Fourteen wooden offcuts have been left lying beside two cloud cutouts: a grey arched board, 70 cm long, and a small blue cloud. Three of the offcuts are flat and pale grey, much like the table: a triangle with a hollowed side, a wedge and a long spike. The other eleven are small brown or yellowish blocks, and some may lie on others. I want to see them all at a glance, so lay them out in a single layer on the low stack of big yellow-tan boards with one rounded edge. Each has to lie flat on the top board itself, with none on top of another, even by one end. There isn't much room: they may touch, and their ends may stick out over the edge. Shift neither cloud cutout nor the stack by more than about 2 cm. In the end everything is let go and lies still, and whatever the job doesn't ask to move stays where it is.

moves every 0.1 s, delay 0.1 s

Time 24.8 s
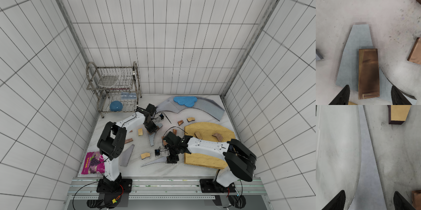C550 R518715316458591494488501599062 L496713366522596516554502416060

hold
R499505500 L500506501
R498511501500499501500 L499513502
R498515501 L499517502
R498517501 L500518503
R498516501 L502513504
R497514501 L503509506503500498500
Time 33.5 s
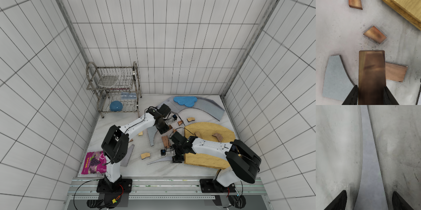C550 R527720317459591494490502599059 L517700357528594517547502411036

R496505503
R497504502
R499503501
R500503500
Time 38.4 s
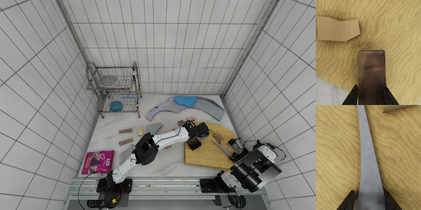C550 R625714316476591533584502555039 L565710334527596511540499408036

R499496503503501500490 L495520503500498504490
R500496503503500500490 L495515503500498503490
R499496503503501501490 L497507502
R500496502503501501490 L499500502
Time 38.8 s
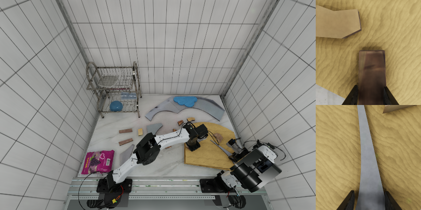C550 R625714316476591533584502555039 L563716334524597510542500409036

R499496503503501501490 L501497502
R499496503503501500490 L500497500
R500496503503501500490 L500497500
R500496503503501500490 L500497500
R499496502503501501490 L500497500
R499496502503501501490 L500497500
R499496503503500500490 L500497500
R500496503503501500490 L500498500
R500496503503501500490 L500498499
R499496502503501501490 L500497499
R499496503503501501490 L500498499
R499496503503500501490 L500498499
R500496503503501500490 L500498500
R500496503503501500490 L500498499
R500496503503501500490 L500498499
R499496503503500501490 L500498499
R499494502503500501490 L500498500
R499492503503501500490 L500498499
R500492503503501500525 L500498500500500500526
R501492503504501500525 L500498500500500500526
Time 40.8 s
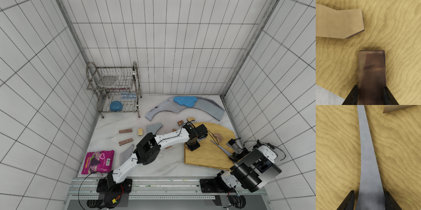C550 R626714316476591533584502555040 L563716335524596511542500409038

R501492503504501500523 L500498500500500500523
R499492503503501501500
R499492502503501501500
R499492502503501501500
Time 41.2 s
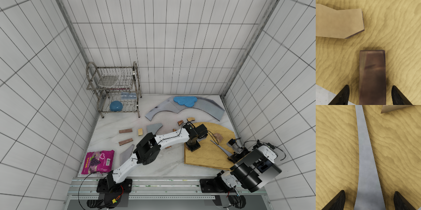C550 R626714317477591534584501555063 L563716335524597511542500409061

R499479503505500499500 L501476500501500498500
R499465504506500498500 L502453501502500496500
R494459507505501497500 L492445504503501494500
R488460509503502498500 L479446506503502494500
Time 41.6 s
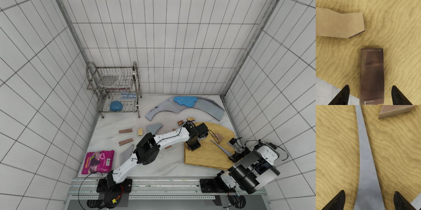C550 R627707317480590538584496554063 L564708335526596512542500409061

R468471514499507501500 L452464511503503495500
R453478521496510503500 L436482517503505496500
R443485526493516502500 L427498522504506495500
R442493525490522502500 L433500526506508492500
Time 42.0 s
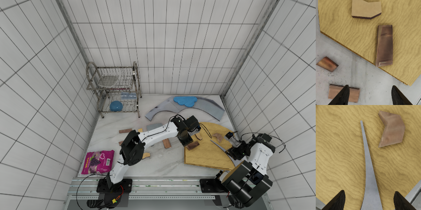C550 R613698325481590538583494555063 L541698339527595513543501410061

R445500526488527502495 L438500526507510489495
R450503528488531500495 L441500526507512488495
R454502534490534498495 L441500525507513488495
R455497541492534496500 L440502524506514489500
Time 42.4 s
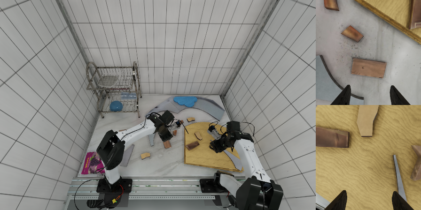C550 R590701331483596523589505546058 L515699347534593516541501409056

R454493547495534495500 L439503522506514490500
R452493548496532495500 L438504520505515490500
R449494546497531496500 L436504518505516490500
R447495543496529496500 L435504517505516490500
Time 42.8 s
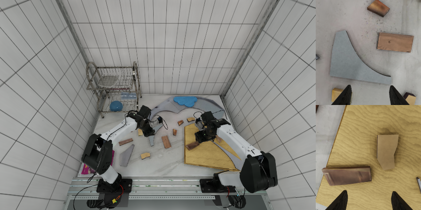C550 R574700341491598516596505527057 L493699355540590518538501407055

R447498539495527497495 L435506513503517490495
R448501536494526497495 L436507509502517490495
R451507532494524497500 L441513508500517490495
R453512528494522497500 L444516510500517489500
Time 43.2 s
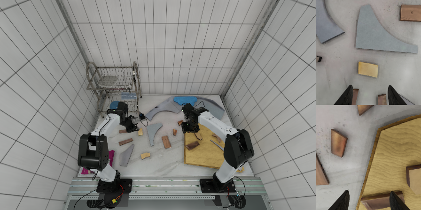C550 R551701356494599509600505503052 L464701363547586519532503405049

R460520523494518497500 L453523508500516489500
R465526519495516498500 L459529506501515489500
R477530512496512498500 L477534501501513491500
R485530508498509498500 L490537498500510492500
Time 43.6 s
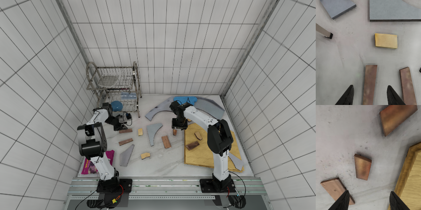C550 R540710363497600503599503488052 L445709368553583516524503403048

R491519506501505499500 L502525497500508493500
R493509507503503500500 L507516498500505494500
R495504506503501500500 L509510496500504494500
R496504504 L509508496499503494500
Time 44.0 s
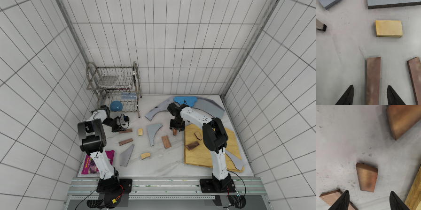C550 R538713363497600502599503484052 L444713369554583514520504402048

R497504502 L509508495498502494500
R497504502 L508508494497502494500
R498504502 L507508495497501495500
R500504502 L505506496497501496500
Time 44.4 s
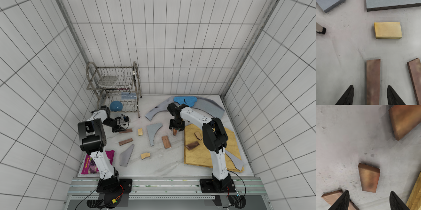C550 R537714363497600502599504484052 L445714368558581513518503402048

R501503502 L503503497
R502502502 L502500498
R502500501
hold
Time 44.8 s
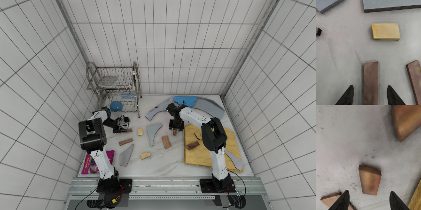C550 R537715364498600502599502484052 L446715368559579512517502402048

hold
hold
hold
hold
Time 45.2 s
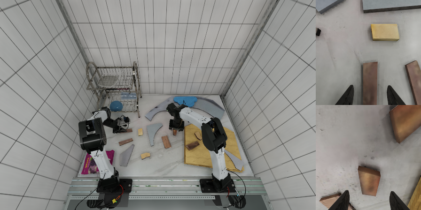C550 R538715364498600503599502484052 L446715367560579512517502402048

hold
hold
R500505499500500500494 L498506501
R499511499499500499494 L497513501499501501500
R499515499 L498517501
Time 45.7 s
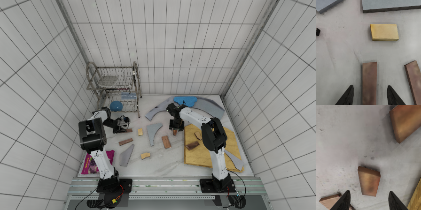C550 R538715364498600503599502484048 L446715367560579511517501402048

R499517500 L497520501
R500516499 L497516503
R500514500 L497514504503501502500
R499510501 L497511505503500502500
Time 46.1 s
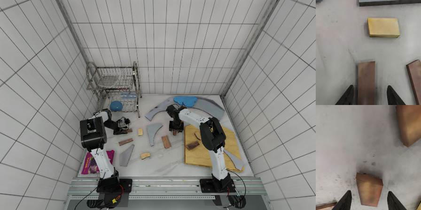C550 R538720363499600502599501484047 L446720366560579509517498401048

R499508501 L497509504503500502500
R499506501 L497507504
R500505500 L497505504
R500504500 L497504504
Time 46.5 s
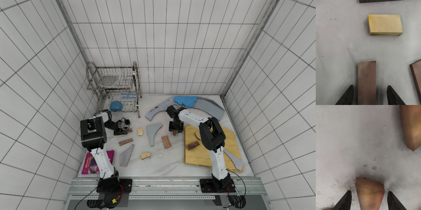C550 R537721364498600503599502484047 L446722366560579510517500401048

R500504499 L497504504
R501504499 L497504503
R501504499 L498503503
R501502499 L498502502
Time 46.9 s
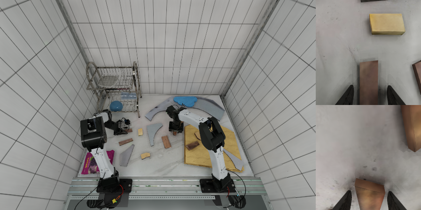C550 R537721364499600502599502484047 L446722367560579511517501401048

L498502501
L498502500
L498502500
L498502500
L498502500
L498501500
L499501500
L499501500
L499501500
hold
L499501500
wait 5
R500501499500500500460 L499501500499500501460
R500501500500500500460 L499501500499500500460
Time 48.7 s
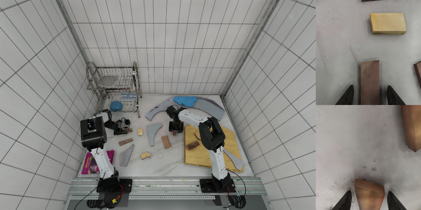C550 R537721364499600503599501484028 L446722368560579512517502401028

R500502499500500500473 L500501499499500500472
R500501499500500500473 L500501499499500500477
R500501499500500500473 L500501499499500500477
L500501498499500500477
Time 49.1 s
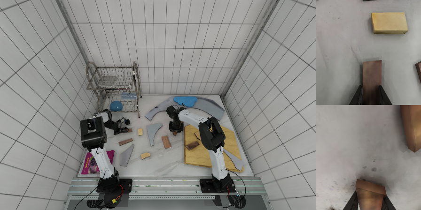C550 R537721364499600503599501484028 L446722368559580512517502401024

R499489500502500501490 L500481500501500500490
R498476502504500503490 L501461501503500500490
R499468502503500503490 L512442498503500499490
R498460502504500503490 L526425494504500498490
R501449503504500503490 L549426488504499496490
R502440506505500504490 L568437482502499494490
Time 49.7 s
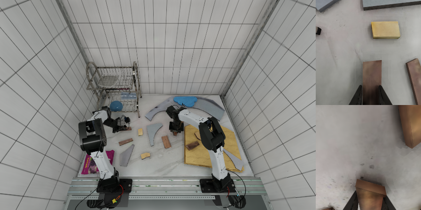C550 R538720363500600500599500484028 L449709367555582514516507401024

R508435508506500504490 L580457475499498493490
R515436508506500504490 L583473474497496492490
R526445507505500503490 L583481478497494493490
R533452508504499502490 L584482484500493493490
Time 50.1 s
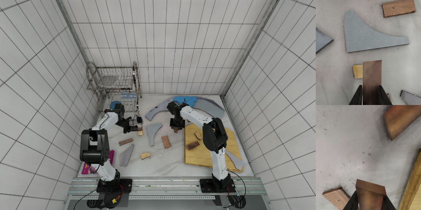C550 R541709364499600502598501483028 L475702357557582509512502401024

R538461509503499502490 L584482487501492493490
R539465511504498502490 L584482488502491493490
R540470512504497502490 L584482490502491493490
R540473512505497502490 L585481490502491492490
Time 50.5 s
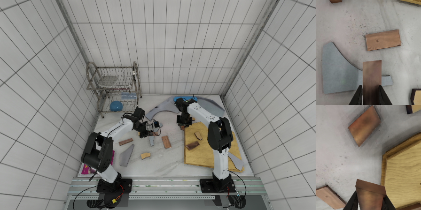C550 R553706367500600500598500481028 L502703349556582508512501401024

R540477510505496502490 L586482490501491492490
R540481509504496502490 L587484492500491493490
R538485509505496502490 L590483494501492493490
R535487511505496502490 L590481493502492492490
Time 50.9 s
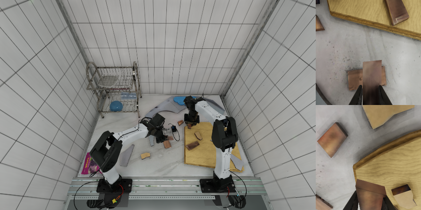C550 R567706370501600498598499480028 L528705342555583509515501401024

R530490510506496502490 L590481491502493492490
R525491512507496502490 L590482488501493492490
R517495510507496502490 L589482488500494492490
R511496510507497502490 L588482486500494493490
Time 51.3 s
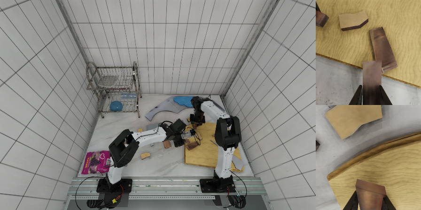C550 R576710370501600497598499481028 L556705337555582512518503402024

R505498509507497502490 L582486485499495494490
R502500510507498502490 L576491483499496495490
R502500509507499502490 L557503484498497496490
R502498510507499502490 L541512487497497497490
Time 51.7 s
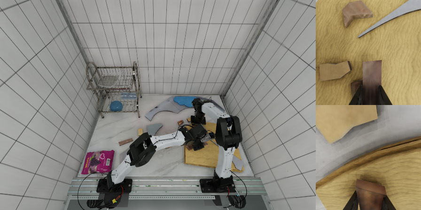C550 R576714370500600498599499483028 L583706332558580515520504402024

R502496510506499502490 L521514492497498498490
R502497508505499502490 L513509497498498497490
R502497508505499502490 L510500499499499495490
R502496508505499502490 L511495499499500493490
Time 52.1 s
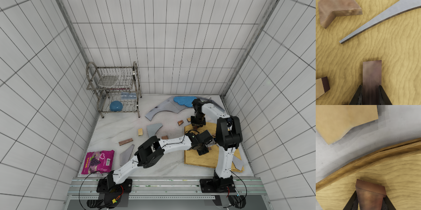C550 R576714370500600498599500483028 L585715330555582515522503403024

R502496508505499502490 L510495499499501494490
R502496508504499502490 L509495498499501494490
R502496508504500502490 L509495498499501495490
R502496508504500502490 L508494497499501495490
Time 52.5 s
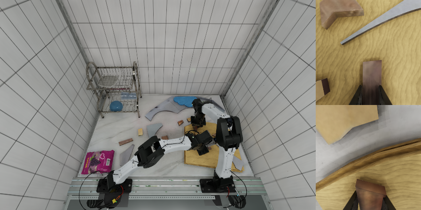C550 R576714370500600499599500484028 L586715330556581516523503403024

R502496508504500502490 L507494497498501496490
R501496508504500501490 L507495497498501496490
R502496508504500501490 L507494497498501496490
R502496508504500501490 L507494498499501496490
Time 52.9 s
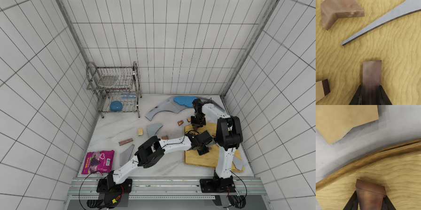C550 R576714370500600499599500484028 L586715331557581516523503403024

R501496508504500501490 L506495498499501496490
R502496508504500501490 L504496498499501497490
R502496508504500501490 L503497498
R501496508504500501490 L501498498
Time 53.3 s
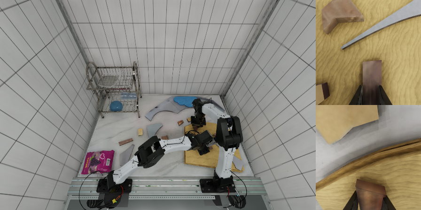C550 R576714370500600499599500484028 L588714330559579515523502403024

R501496508504500501490 L500498499
R502496508504500501490
R502496508504500501490
R501496508504500501490
R501494508504500501490
R502492508504500501490
R502492508504500501526 L500498500500500500526
R501492508504500501526 L500498500500500500525
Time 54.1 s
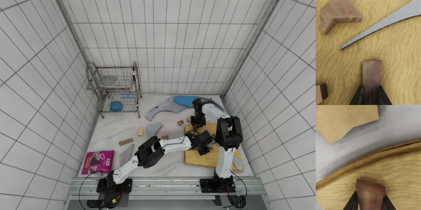C550 R576714370500600499599500484031 L588714330559579515523501403027

R501492508504500501522 L500498500500500500521
R502492505503500501500
R502492504
R502492503 L500498500
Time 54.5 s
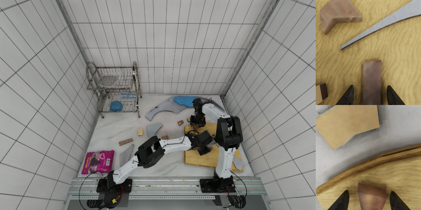C550 R576714372499600501599501484053 L588714330559579515523501403048

R501478503504500501500 L501474501501500498500
R499463504507499501500 L501450501502500496500
R496455504507499501500 L489441500501497497500
R494449504507499501500 L477436499501494497500
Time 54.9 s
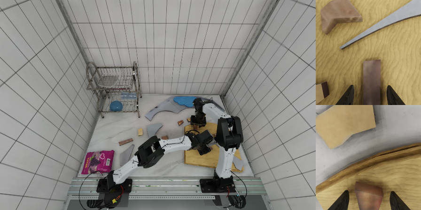C550 R577711372499600502599501483053 L587711330559580515523501403048

R483453501507499501500 L452446496500487501506
R473462495506499501500 L431464494499481505506
R457470490507499500506 L417486494497476508506
R447474490509500500506 L414496497497473509500
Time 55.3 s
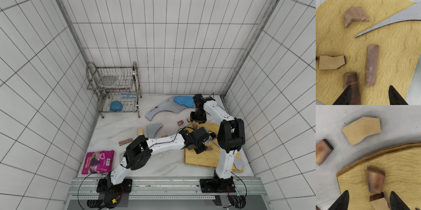C550 R573703373498600507599503485054 L573698327556580519533500406054

R442477493511501500507 L414499498497472509506
R443480495512503501500 L414499499497471508500
R444484497512504501505 L412499499496471508506
R443485499513504501500 L410500500495470508500
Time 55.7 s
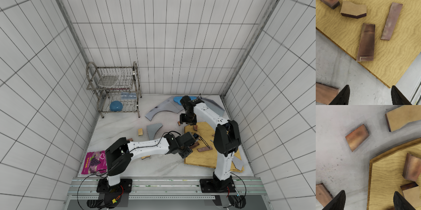C550 R552701368499599513599502490063 L542699323540587528558499418061

R442487501513504501506 L409502499494470508506
R440488503513504501500 L408504497494470509500
R440494504512505500506 L406506495493471510506
R441499502511505499500 L405507494492471510500
